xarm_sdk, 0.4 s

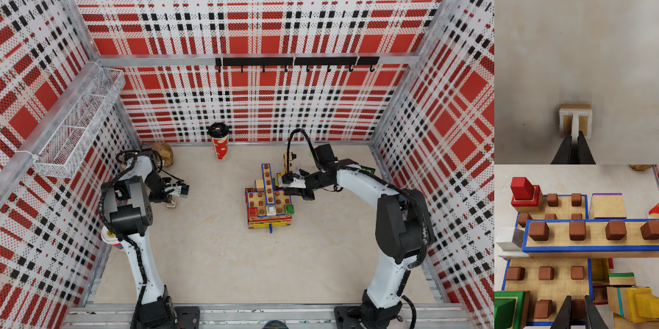R 384 -86 134, 11 72 -68, 97 7 23, 13. L 413 370 34, -1 -17 -99, -100 6 0, 5. Camera -122 57 899, 64 0 -77, -1 -100 -1
right.set_servo_cartesian([383.5, -85.5, 134.4, 161.2, -43.9, 107.6])
right.set_gripper_position(123)
left.set_servo_cartesian([412.8, 370.5, 34.1, -179.8, -9.8, -93.7])
left.set_gripper_position(48)

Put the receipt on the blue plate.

right.set_servo_cartesian([382.8, -85.9, 134.7, 161.4, -43.8, 108.0])
right.set_gripper_position(232)
left.set_gripper_position(0)
